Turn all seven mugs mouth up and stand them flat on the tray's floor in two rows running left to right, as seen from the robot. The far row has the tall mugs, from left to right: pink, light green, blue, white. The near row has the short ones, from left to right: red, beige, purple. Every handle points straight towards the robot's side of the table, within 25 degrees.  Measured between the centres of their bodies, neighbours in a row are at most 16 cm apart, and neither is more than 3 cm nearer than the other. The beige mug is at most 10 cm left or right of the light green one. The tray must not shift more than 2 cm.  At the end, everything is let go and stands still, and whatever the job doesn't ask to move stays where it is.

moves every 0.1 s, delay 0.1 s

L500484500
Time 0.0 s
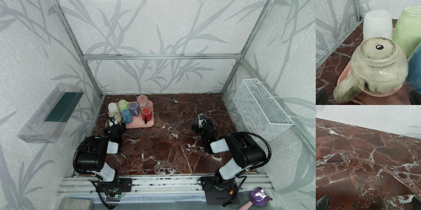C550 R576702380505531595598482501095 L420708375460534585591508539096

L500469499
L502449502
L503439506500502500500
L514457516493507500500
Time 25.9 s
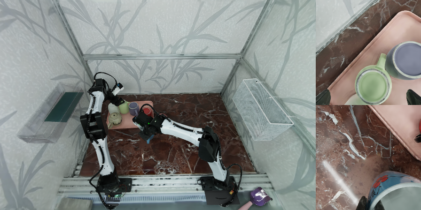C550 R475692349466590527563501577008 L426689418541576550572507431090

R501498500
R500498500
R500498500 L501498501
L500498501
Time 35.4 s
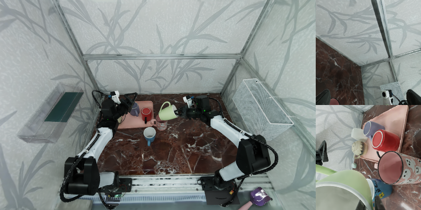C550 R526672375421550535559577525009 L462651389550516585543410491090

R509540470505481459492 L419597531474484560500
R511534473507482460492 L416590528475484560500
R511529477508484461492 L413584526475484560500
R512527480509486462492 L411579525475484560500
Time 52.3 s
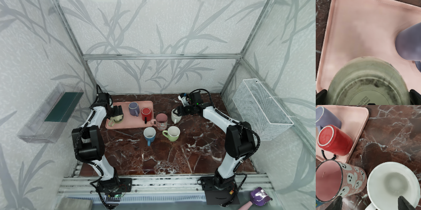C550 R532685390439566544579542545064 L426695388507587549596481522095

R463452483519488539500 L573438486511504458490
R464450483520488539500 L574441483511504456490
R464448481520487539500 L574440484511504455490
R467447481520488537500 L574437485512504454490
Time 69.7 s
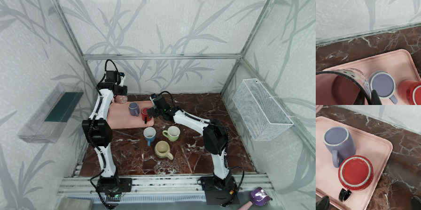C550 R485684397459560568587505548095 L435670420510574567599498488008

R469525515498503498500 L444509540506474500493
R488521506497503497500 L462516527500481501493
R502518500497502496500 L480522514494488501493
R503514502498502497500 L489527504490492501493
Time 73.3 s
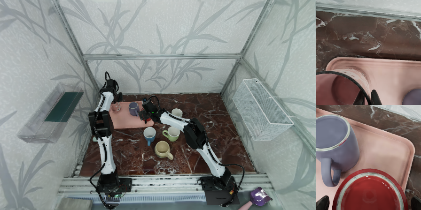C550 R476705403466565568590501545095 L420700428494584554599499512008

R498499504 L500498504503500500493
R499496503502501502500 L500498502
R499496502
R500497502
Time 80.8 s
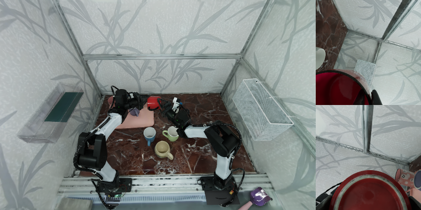C550 R501660390436480574501596527085 L489651392581515556496405531008

R499500499498499502490 L501498500505501502493
R500500499498499502514 L501498500505501502493
R501500500498499502512 L501498500505501502493
R512500500498499502511 L489500500505501504493
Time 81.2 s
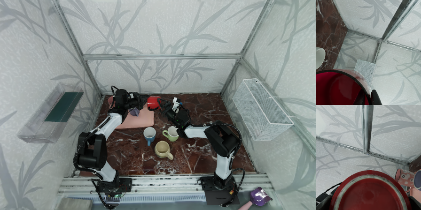C550 R502659390437479575498597525095 L490651391582514555498404527007

R522502499 L475503501501499504494
R532503497 L460515500499500513494
R543502496502501497500 L445525502498499523494
R532501495502501496500 L440532500499500533494
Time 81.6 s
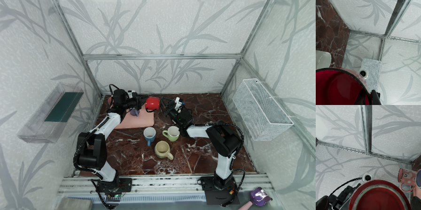C550 R510657391438476574493596525095 L481655392580521556511403521007

R514513494499499494500 L446533494500504538494
R501525496496499492500 L451538489499507541494
R496533497494499490500 L450544485497507542494
R497534498493500490500 L448547484497507543494
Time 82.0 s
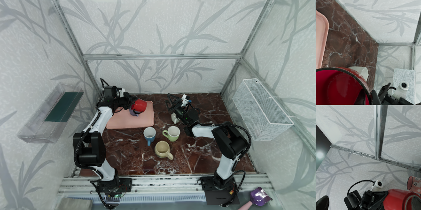C550 R515651391439470573490595530095 L467663395568545558545412514007

R497534499493500490500 L443545484497505544494
R497530500494500491500 L442541486499504544494
R497521501496500493500 L442536489501504544494
R498514501497500495500 L441534491502504544494
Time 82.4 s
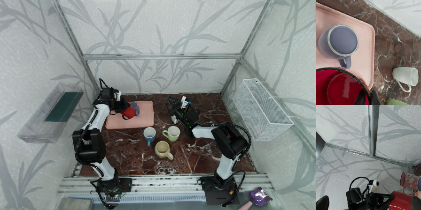C550 R515657390437477574495596526095 L448680393541572556584447507007

R499509501498501497500 L439537492502503544494
R499506501 L442536491501501541494
L445529494503500537494
L460512498504499525494
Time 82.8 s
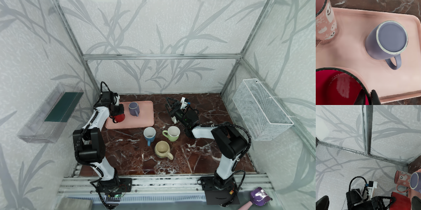C550 R514660390436480574498597525095 L434693391515582555598482500007

L474499501504497514494
L484490502504496506494
L490490501503495502494
L492492498502495500494
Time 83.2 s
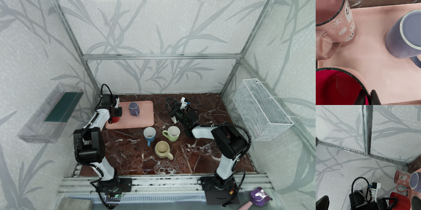C550 R514660390436480574498597525095 L428696391503582557600499496007

L493492497501494499494
L495493497501495498494
L496493497501495498494
L498493497501497498494
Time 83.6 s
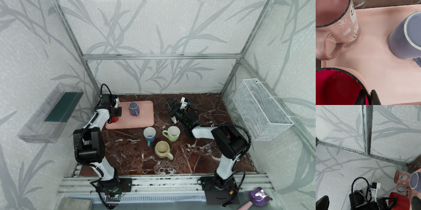C550 R514660390436480574498597525095 L426696391501582557600500499007

L500494497
L501496498
L501500498
L501502498
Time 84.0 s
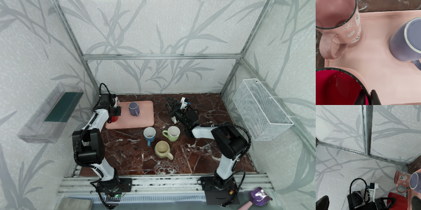C550 R514659390436480574498597525095 L426694391500581559600499501007

L501503498
L501502499
hold
hold
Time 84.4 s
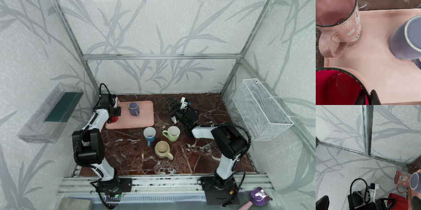C550 R514659390436480574498597525095 L426694391501581558600499501007

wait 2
L500510498
L500520497500500498494
L499529496
L499529499502500498494
L500522505504500498494
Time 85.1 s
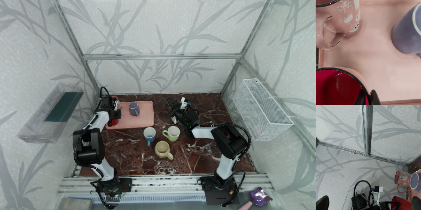C550 R514660390436480574498597525095 L426701387501583555600497502007

L501517509505500499494
L501510511504500499494
L501508510503500499494
L501508507
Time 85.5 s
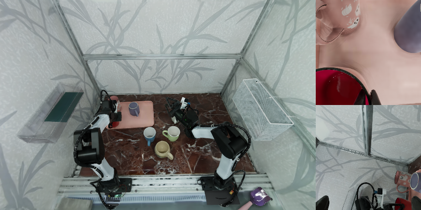C550 R514660390436480574498597525095 L425704388502581558600497502007

L501509505
L501510504
L501510503
L501509502
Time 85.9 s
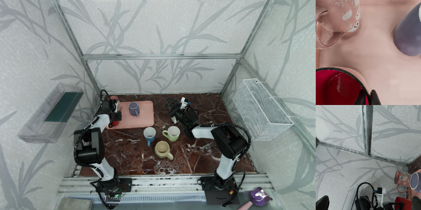C550 R514660390436480574498597525095 L426705389502581559600496502007

L501506501
L501502501500500500518
L500501501500500500518
L501482500500500500515
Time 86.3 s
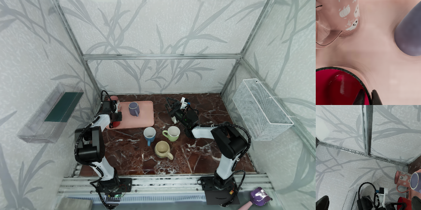C550 R514660390436480574498597525095 L426706390502580560600496502022

L502466496
L514458506497501500500
L527456516497502500500
L546476529494503501500
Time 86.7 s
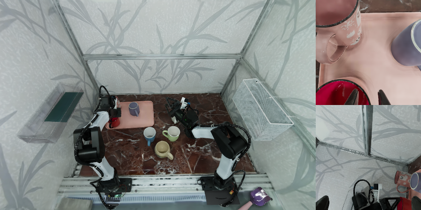C550 R514660390436480574498597525095 L426696395502577563600496502023

L562501538490504501500
L561524538486502501540
L553530532486500502540
L527522513488497502540
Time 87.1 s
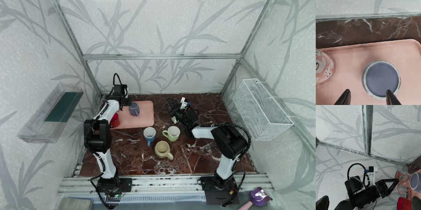C550 R514660390436480574498597525095 L446689412508576564600496493052

L508512499491496503534
L497510488492496503524
L494509488492497503508
L495509489493498502500
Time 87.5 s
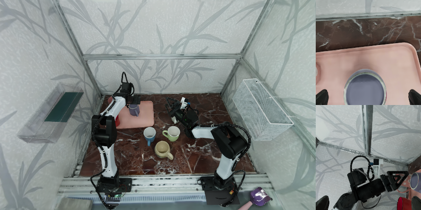C550 R514660390436480574498597525095 L452692416507578562600496494095

L496508490493499502500
L497507492494499501500
L498506494495499501500
L499506496497499501500
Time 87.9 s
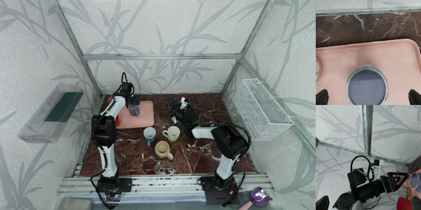C550 R514660390436480574498597525095 L452692415505581559600497495095

L499507497
L500505499
L501504499
L501504499
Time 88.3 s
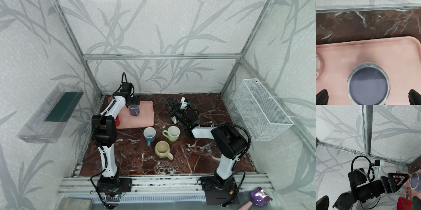C550 R514660390436480574498597525095 L451693414504582558600498496095

L501502499
L501502499
L501502499
L500503499
L500501500
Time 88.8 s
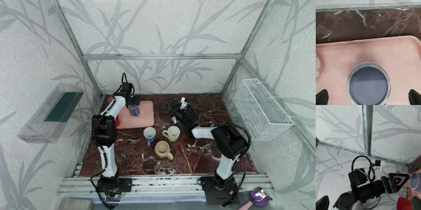C550 R514660390436480574498597525095 L451694414504582557600498496095

hold
L501498502
L500498502
L500498502
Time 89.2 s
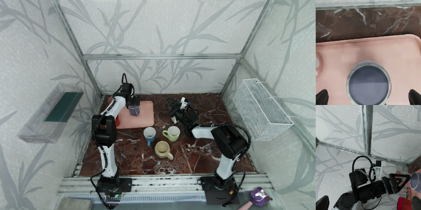C550 R514660390436480574498597525095 L451694414504582557600498496095

hold
hold
hold
R501502504498490499470 L500507503499500500500
R501504509495480497470 L501516506
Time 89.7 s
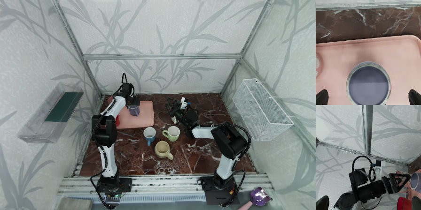C550 R514660390436480574498597525089 L451694414504582557600498496095

R501506513493471496484 L501528507496500500500
R500510513491467496500 L501536506495500500500
R494512502491473496500 L500535503494500501500
R490513492492480497500 L501530501494500500500
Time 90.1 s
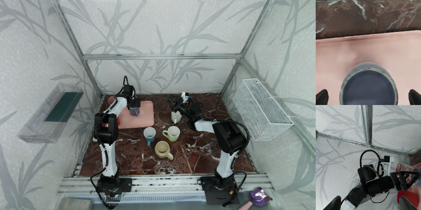C550 R517660398420483558494598520066 L451704415503585553600498496095

R491510488494488498500 L501517500496500500500
R493504491497492499500 L500507501
R496503495497496499500
R497503497498497499500 L501497501
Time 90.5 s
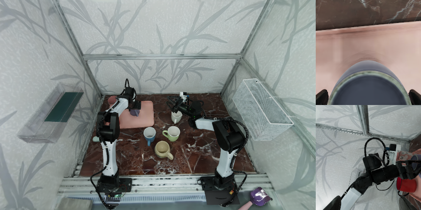C550 R515661396415486551494598517066 L451709415503587549600499496095

R498501499 L501497501
L501497501
L500497501
L501497501
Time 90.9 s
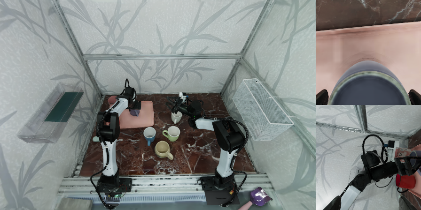C550 R514662395414488549495599514066 L451709415503587550600499496095

L501499500500500500460
L501501499500500500460
L500503498499500500460
L499503499499500500460
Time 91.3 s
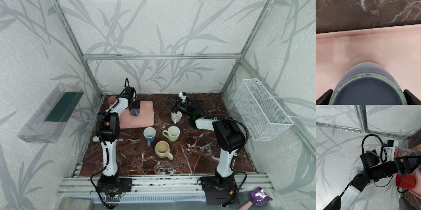C550 R514662395414488549494599514066 L451708415503586550600498496081

L500490504503500500460
L501477509507500499490
L505463506507500496490
L507448503507500493490
L519435494509498479490
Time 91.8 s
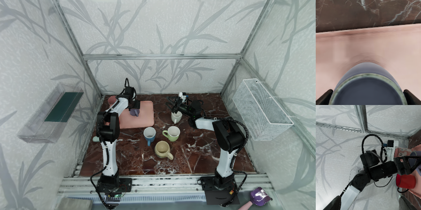C550 R514662395414488549494599514066 L452708415503587549600498497081

L530425487512497467490
L539417477514496455490
L544414473516495449490
L549414475518495445490
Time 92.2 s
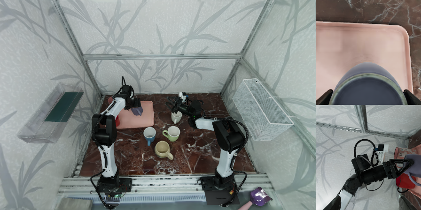C550 R514662395414488549494599514066 L459697408523583550596472503081

L552415477518495442490
L554413477518495441490
L554408476518495440490
L553402474519495440490
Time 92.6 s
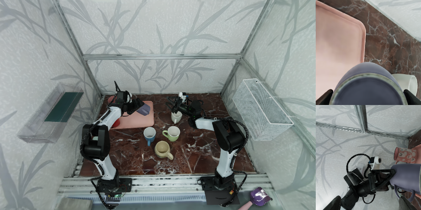C550 R514662395414488549494599514066 L472684396554559560565425514081

L555396470520496440490
L549396470521496444490
L541397471521496447490
L524409482520497461490
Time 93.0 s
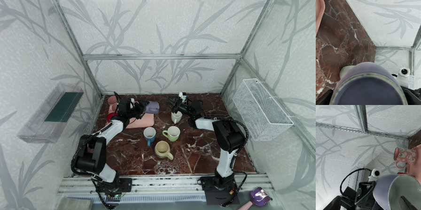C550 R514662395414488550494599514066 L486672387568531567527405517081

L509422492520497474490
L499434497519497484490
L496444496518498489490
L497450494517499492490
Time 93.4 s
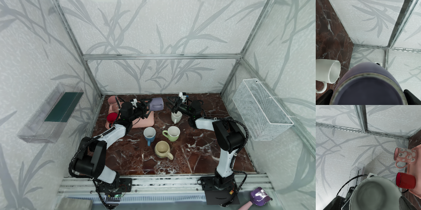C550 R514662395414488550494599514066 L491662386570514570504401515081

L497453493517500494490
L498456494516500495490
L498465496514500496490
L499478499510500497490
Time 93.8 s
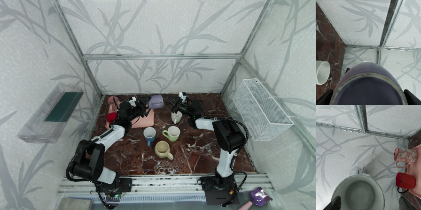C550 R514662395414488550494599514066 L491654384570505571501400507081

L500489500506500499490
L500496501503500499490
hold
L500502501
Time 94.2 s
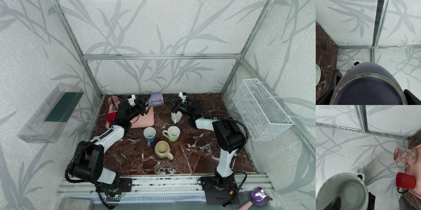C550 R514662395414488550494599514066 L491650384570499571498400500081

L500503501
L500504501
L500504501
L500504501
L500504501
L500504501
L500503501
L500503501
L501503501
R491500499 L501503501
R481500497500499500500 L501502501
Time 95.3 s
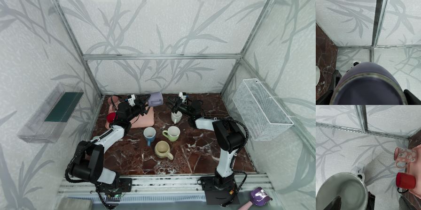C550 R514662395414488550494599515066 L491650384570498572498400499081

R470499497
R465502498
R468507503497501499500
R472513507495502499500
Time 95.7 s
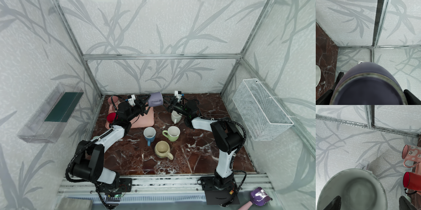C550 R504656392413483546491598520066 L491650384570499572498400500081

R485519510493502498500
R490519506494501497500
R493519502494499497460
R494518501495499497460
